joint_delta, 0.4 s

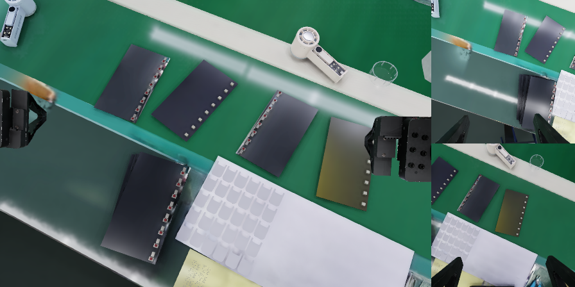R joints -12 75 96 -83 -6 -12, 270 -269 308, 47 1 -89, 3 -100 1, 95. L joints 9 77 96 -82 7 10, 286 255 302, 47 -4 -88, -5 -100 1, 75. Camera 98 -30 699, 37 2 -93, 5 -100 0

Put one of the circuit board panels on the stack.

L436588460595470470479
